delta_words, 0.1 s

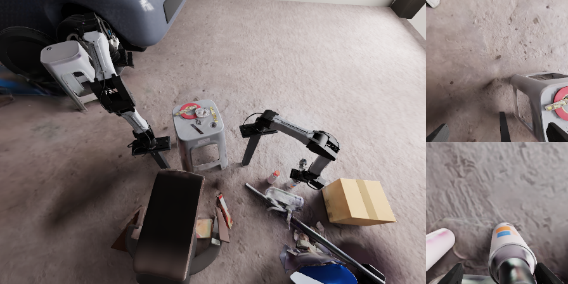R 582 1137 404, 13 94 32, 94 -1 -34, 70. L -441 502 731, -9 88 46, 98 0 18, 94. Camera 820, -1 86 52, 100 1 0

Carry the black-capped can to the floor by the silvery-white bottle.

R right 14 up 5 near 18 tipnear 4 tipright 2 open 15 L right 0 tipaway 0 open 1
